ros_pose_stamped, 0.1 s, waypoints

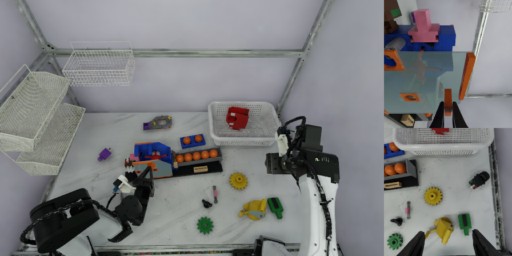R 248 -345 269, 51 0 -86, 0 -100 0, 58. L 290 112 155, 99 -14 1, -1 1 100, 9. Camera -120 -41 891, 65 -2 -76, -2 -100 1
right_pose: {position: {x: 0.2482, y: -0.3445, z: 0.2691}, orientation: {x: -0.964, y: 0.002, z: -0.267, w: 0.002}}
right_gripper: {position: 0.0583}
left_pose: {position: {x: 0.2898, y: 0.1115, z: 0.1554}, orientation: {x: 0.529, y: 0.462, z: 0.466, w: 0.538}}
left_gripper: {position: 0.0089}

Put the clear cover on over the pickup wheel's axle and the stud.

right_pose: {position: {x: 0.2481, y: -0.3445, z: 0.2692}, orientation: {x: -0.963, y: -0.001, z: -0.268, w: -0.002}}
right_gripper: {position: 0.0588}
left_pose: {position: {x: 0.2939, y: 0.1099, z: 0.1514}, orientation: {x: 0.531, y: 0.456, z: 0.463, w: 0.544}}
left_gripper: {position: 0.0000}
